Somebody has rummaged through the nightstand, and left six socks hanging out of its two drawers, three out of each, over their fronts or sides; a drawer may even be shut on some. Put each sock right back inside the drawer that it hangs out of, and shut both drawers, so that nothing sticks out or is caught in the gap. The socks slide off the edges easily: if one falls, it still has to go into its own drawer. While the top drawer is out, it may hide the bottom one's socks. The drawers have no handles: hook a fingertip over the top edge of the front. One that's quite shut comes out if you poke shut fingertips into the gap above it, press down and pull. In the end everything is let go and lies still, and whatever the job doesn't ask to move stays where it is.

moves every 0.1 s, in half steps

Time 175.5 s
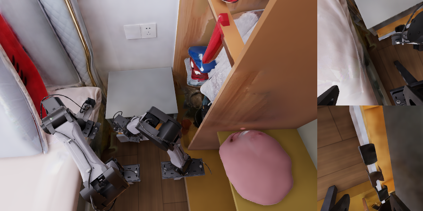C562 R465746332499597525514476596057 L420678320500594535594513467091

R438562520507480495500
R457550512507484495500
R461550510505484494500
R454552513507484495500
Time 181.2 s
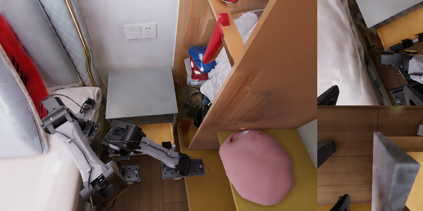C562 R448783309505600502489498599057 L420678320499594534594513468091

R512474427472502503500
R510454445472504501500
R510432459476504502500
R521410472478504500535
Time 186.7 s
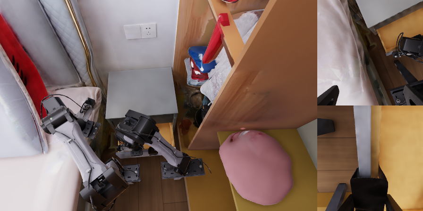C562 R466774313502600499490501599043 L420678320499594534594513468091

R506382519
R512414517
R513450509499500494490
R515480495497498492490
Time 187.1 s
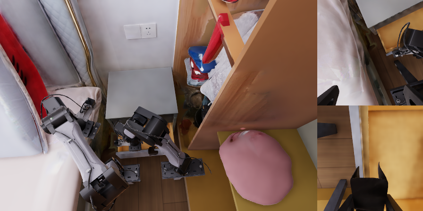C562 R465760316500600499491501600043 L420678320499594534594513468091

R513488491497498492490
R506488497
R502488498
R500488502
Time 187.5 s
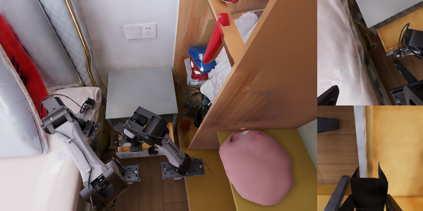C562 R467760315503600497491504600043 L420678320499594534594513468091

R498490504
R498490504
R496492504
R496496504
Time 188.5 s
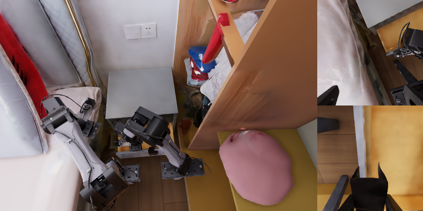C562 R467759316503600498490503600043 L420678320499594534594513468091

R492502578524498502490
R489520589530500505490
R487540591532498503490
R491546567524498502490
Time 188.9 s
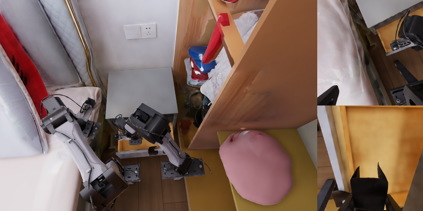C562 R466760328502599511491489599043 L420678320499594534594513468091

R495570546516498500490
R495584530510498501490
R494576521508500503490
R496582516506500503490
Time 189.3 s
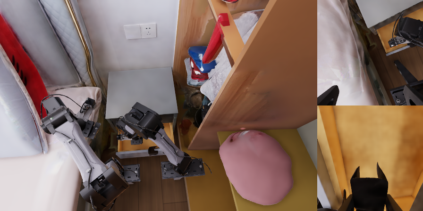C562 R466770331503599513489487599043 L420678320499594534594513468091

R492584515506500505490
R493574513506500505490
R497582510506502505490
R497586510506502505490
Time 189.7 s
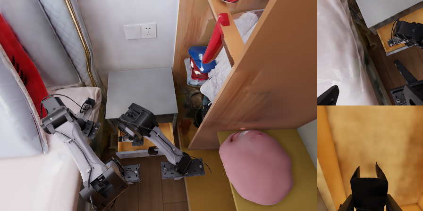C562 R466778332503599514489487598043 L420678320499594534594513468091

R495576512506502505490
R499562508
R505554494
R513546487
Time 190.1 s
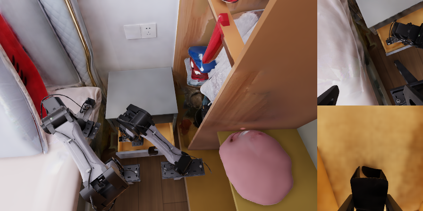C562 R465786334503598517489483598043 L420678320499594534594513468091

R507534491
R502524496498500504514
R500522496498500504514
R503524492498500504513
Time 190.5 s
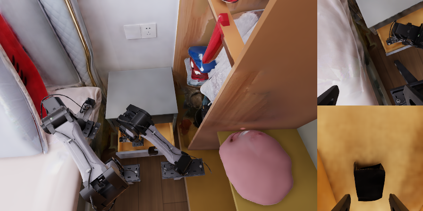C562 R465787334503598517489483598055 L420678320499594534594513468091

R505524492
R507520491
R505514492
R503478494
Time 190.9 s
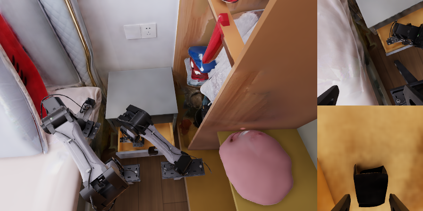C562 R465789334502598517490483598055 L420678320499594534594513468091

R503446494
R505404494
R496364502
R494388503
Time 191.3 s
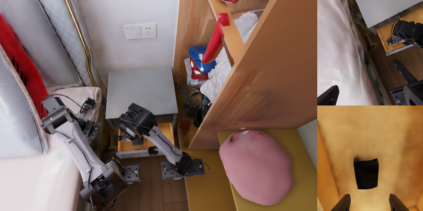C562 R463777335498598519490481598055 L420678320499594534594513468091

R505434494
R524480480493500489500
R531496475491500487500
R524494480493500491500
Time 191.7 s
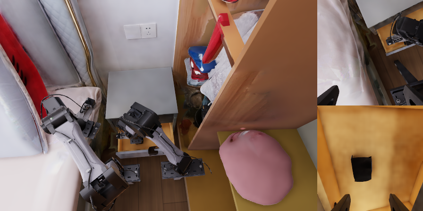C562 R464773335500598518490482598055 L420678320499594534594513468091

R517492488497500494500
R507490495
R496488504
R491488507
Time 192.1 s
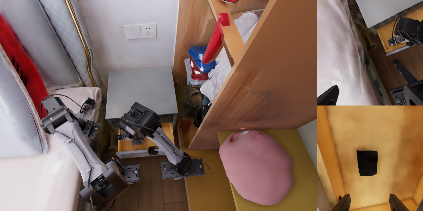C562 R466773333502599516489485598055 L420678320499594534594513468091

R493492505
R496498504
hold
hold
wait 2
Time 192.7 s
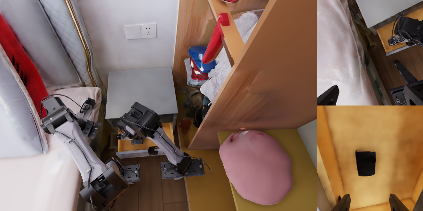C562 R466772333502599516489484598055 L420678320499594534594513468091

R522500484496502500537
R544498464490500501537
R562496448486500501520
R558494448485500505500
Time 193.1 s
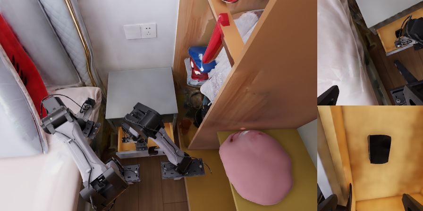C562 R473772328506599512489489599091 L420678320499594534594513468091

R549494453487500507500
R541496456487500509500
R523496470491498509500
R517498476491498509500
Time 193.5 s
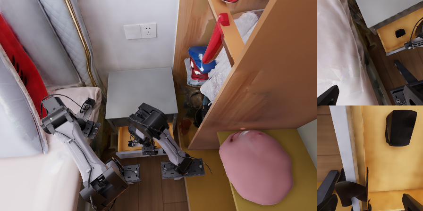C562 R484770319506600505491496599091 L420678320499594534594513468091

R512498479493498509500
R514498477493498509500
R514500477493498507500
R508500483493498507500
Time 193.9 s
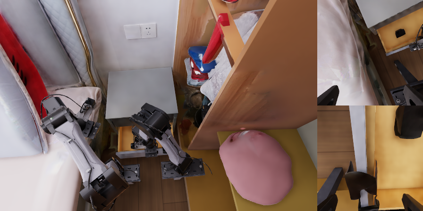C562 R488770315506600501490499600091 L420678320499594534594513468091

R503500486495498508500
R503498488495498508500
R503498488495498508500
R503500488495498508500
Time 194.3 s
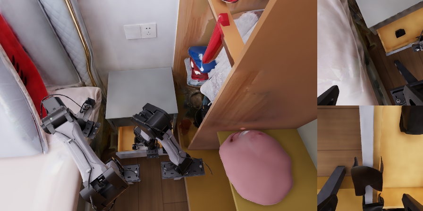C562 R490770313506600500490501600091 L420678320499594534594513468091

R503500488495498506500
R499500492495498506500
R494500495497500506500
R492500497497500506500
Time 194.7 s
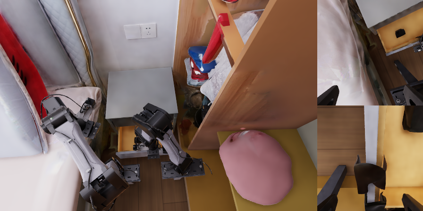C562 R491770312505600499490502599091 L420678320499594534594513468091

R492502497497500506500
R492502497497500506500
R492502497497500506500
R494502497
hold
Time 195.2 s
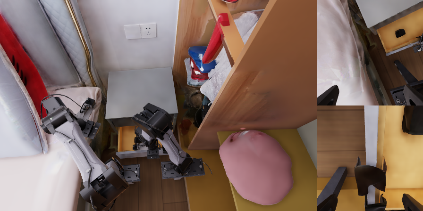C562 R490770312504600498490502600091 L420678320499594534594513468091

hold
hold
hold
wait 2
R496520502
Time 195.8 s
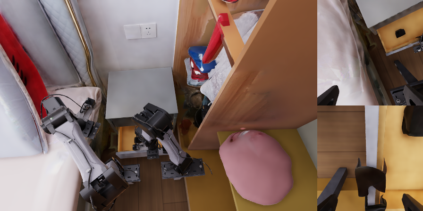C562 R490770312502600498490502599091 L420678320499594534594513468091

R487540505
R487552505
R485550507
R483534510
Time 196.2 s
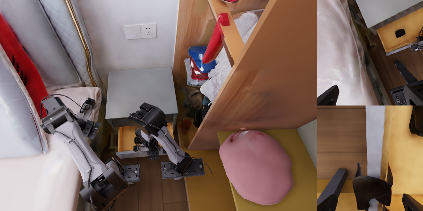C562 R490776312504600496490504599091 L420678320499594534594513468091

R485522511
R487514509502500502460
R489512505502500502460
R492510503500500500460
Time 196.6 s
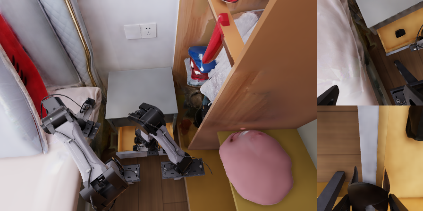C562 R489777313502600499490502600052 L420678320499594534594513468091

R494510501500500500460
R500510496496500498460
R500510496496500498460
R500508496498500498460
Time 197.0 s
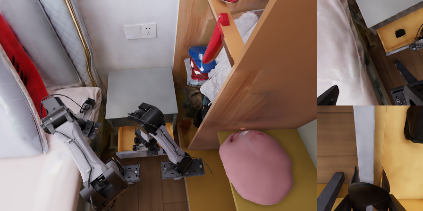C562 R488778314502600498490502600049 L420678320499594534594513468091

R500506496498500498460
R500500496
R502494496
R502482496
R502474496
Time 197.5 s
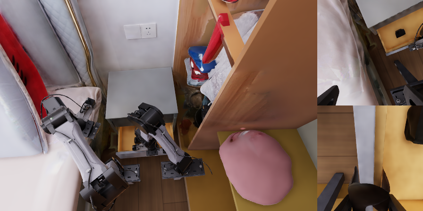C562 R488778314502600498490502599049 L420678320499594534594513468091

R502444498
R504416500
R503392512
R510384519
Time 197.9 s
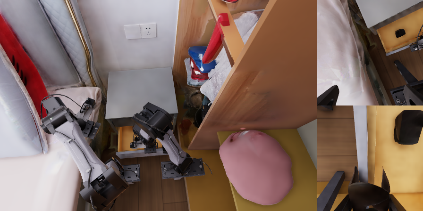C562 R486767316500600499490501599049 L420678320499594534594513468091

R519420512497500494490
R517452508497500494490
R521480494497498492490
R517486492497498494490
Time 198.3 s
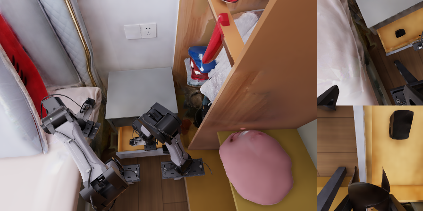C562 R487760317501600497490503599049 L420678320499594534594513468091

R510486499
R506486503
R504486504
R501490506
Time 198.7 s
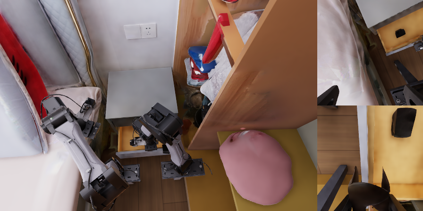C562 R488759316502600496490504599049 L420678320499594534594513468091

R502494504
R504500502
R504500500
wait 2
R501502532510500499490
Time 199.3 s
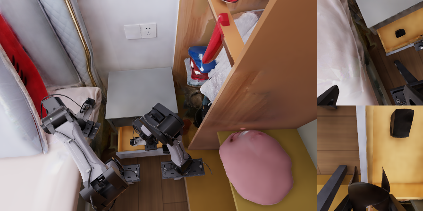C562 R487759317502600497490503599049 L420678320499594534594513468091

R498502562520500500490
R494502582526500501490
R482518595532498503490
R478536600534498505490
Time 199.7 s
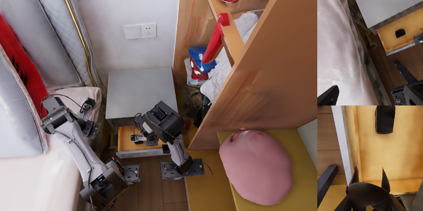C562 R488759326502600506491494599049 L420678320499594534594513468091

R482540579528498503490
R484556559520498504490
R479570546516498506490
R480564538514498505490
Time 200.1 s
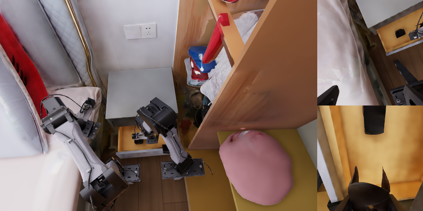C562 R489768331504599511490490599049 L420678320499594534594513468091

R481570532512500505490
R479574532513500507490
R479566530511500507490
R481572524511500507490
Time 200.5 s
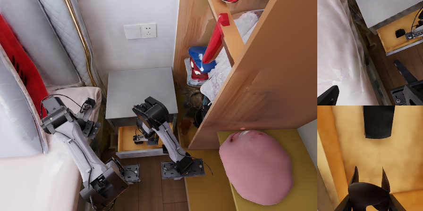C562 R489778332504599511489489599049 L420678320499594534594513468091

R481576524511500507490
R481566524511500507490
R486552521510500505490
R486534521509500507490
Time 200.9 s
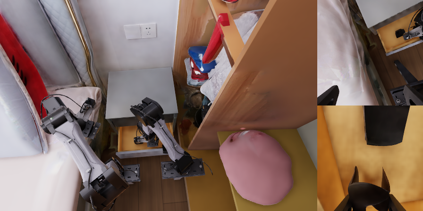C562 R488787332503599512490488599049 L420678320499594534594513468091

R486526521510500505490
R491520513508500505490
R493516509506500503514
R495516508506500503514
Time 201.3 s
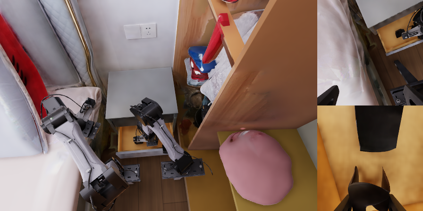C562 R487788334502599514490486599055 L420678320499594534594513468091

R497516506504500502513
R497516506
R498512504
R497506506
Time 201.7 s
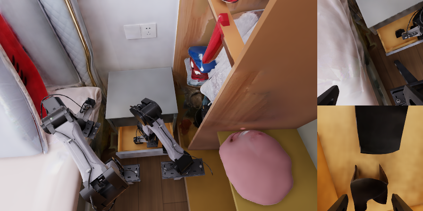C562 R487789334501599515490486598062 L420678320499594534594513468091

R495474506
R498444504
R500402502
R500366502
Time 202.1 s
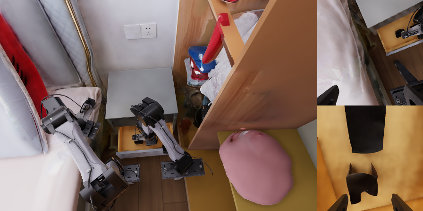C562 R485781337498598518490482598062 L420678320499594534594513468091

R507398495
R516448482493500493500
R530492467487500489500
R532504463487500487500
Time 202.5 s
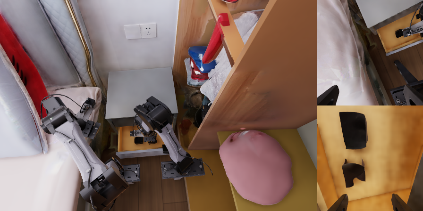C562 R483772339497598520490480597062 L420678320499594534594513468091

R525502470491500491500
R523500474491500493500
R516498480492500495500
R507496491
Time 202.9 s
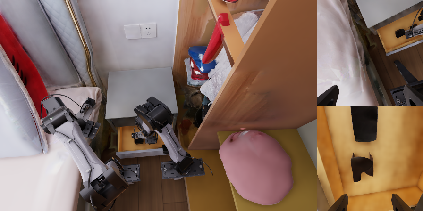C562 R486773335501599516489484598062 L420678320499594534594513468091

R500494500
R496492504
R493492505
R495494506
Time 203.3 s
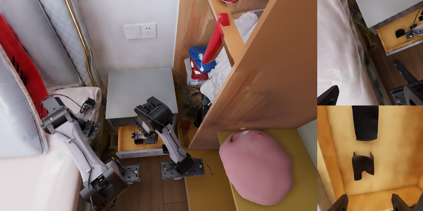C562 R486772335501599516490484598062 L420678320499594534594513468091

R496498502
hold
hold
hold
R522500482496500500530
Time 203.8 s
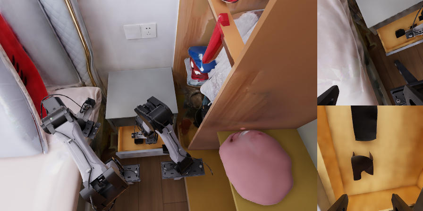C562 R487772335501599516490485598068 L420678320499594534594513468091

R546498463490500499530
R559496452488500499516
R557494454488500503500
R549496455487498507500
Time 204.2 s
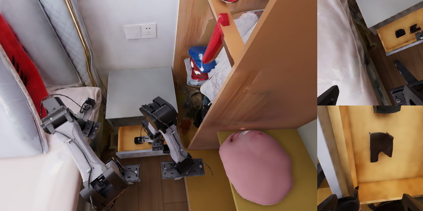C562 R499771326506599508491492599091 L420678320499594534594513468091

R543496458487496509500
R523498474493496509500
R512498481495494510500
R507498487497494510500
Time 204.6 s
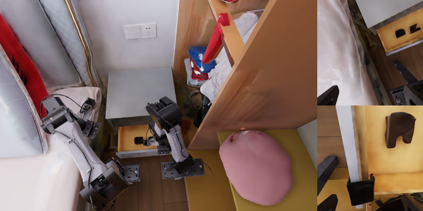C562 R506770320506600503492498600091 L420678320499594534594513468091

R512498483495496510500
R510500485495496508500
R505500488495496508500
R501500492497496508500
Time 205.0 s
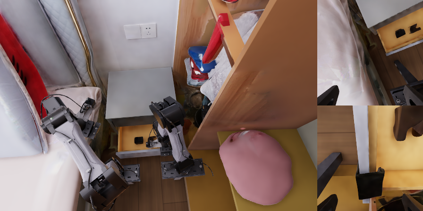C562 R510770316506600499491501600091 L420678320499594534594513468091

R501500492497498508500
R501500492497498508500
R501500490497498508500
R501500492497498508500
